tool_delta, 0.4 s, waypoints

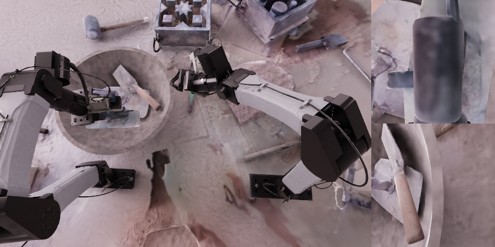R -28 613 313, -69 68 27, 72 68 12, 79. L -283 574 197, 20 98 10, 10 8 -99, 35. Camera 762, -2 96 27, 100 2 0

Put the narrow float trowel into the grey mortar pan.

R499500501500500499501 L474468549499504508465
